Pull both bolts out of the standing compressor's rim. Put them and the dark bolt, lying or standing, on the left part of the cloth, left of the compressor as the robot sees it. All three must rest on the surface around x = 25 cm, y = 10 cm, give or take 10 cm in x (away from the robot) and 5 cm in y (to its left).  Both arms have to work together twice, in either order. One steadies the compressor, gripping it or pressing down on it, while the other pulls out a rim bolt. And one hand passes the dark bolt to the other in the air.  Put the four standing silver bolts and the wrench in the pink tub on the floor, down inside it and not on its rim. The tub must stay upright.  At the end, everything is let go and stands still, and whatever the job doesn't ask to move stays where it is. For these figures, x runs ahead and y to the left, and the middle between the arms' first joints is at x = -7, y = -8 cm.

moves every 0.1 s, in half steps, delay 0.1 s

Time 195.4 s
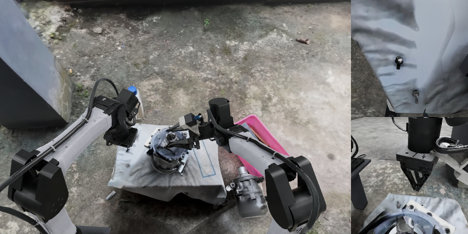C561 R497672323402517487487501599048 L459691322503600499597496477023

L587394423524426488508
L601412429519422489500
L603428446515414487500
L603436471525416494500
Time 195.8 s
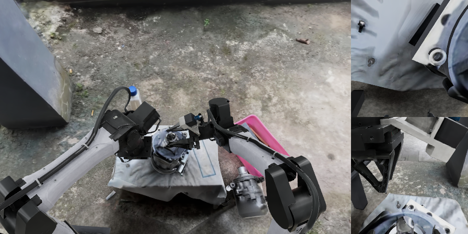C561 R497672323402517487487501599048 L477678309507599510600492503030

L604440487532422507500
L588460500538436517500
L573472511541446519500
L543478516538458517500
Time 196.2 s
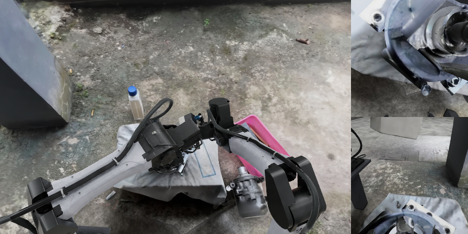C561 R497672323402517487487501599048 L496671303497597524595495530030

L530480520535468514500
L506500522522478514500
L490518525515484514500
L484516518507488511500
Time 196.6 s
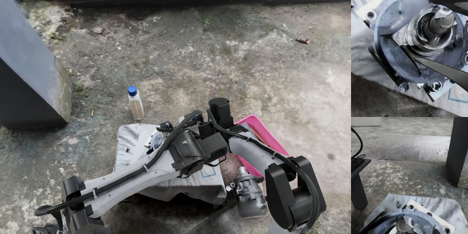C561 R497672323402517487487501599048 L502671304485593535591499542030

L484504511505492506500
L487500507504494505500
L487498507504496505500
L488498506504496505500
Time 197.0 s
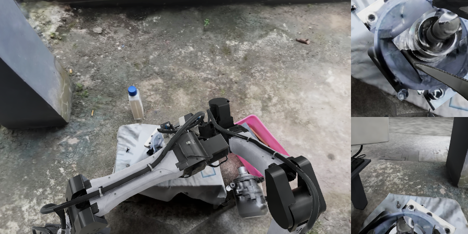C561 R497672323402517487487501599048 L502673305482592536590500544030

L488498506
L488498506
L489498504
L489498504
